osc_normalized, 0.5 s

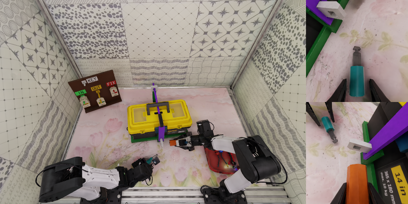R 259 -91 57, 13 85 -50, 90 11 42, 34. L 156 73 22, 62 -38 -68, -75 -55 -38, 37. Camera -107 29 895, 62 2 -78, 0 -100 -2

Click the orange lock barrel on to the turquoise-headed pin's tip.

[0.000, 0.000, 0.000, 0.000, 0.000, 0.000, 1.00, -0.002, -0.005, -0.023, 0.001, 0.003, 0.012, 0.18]
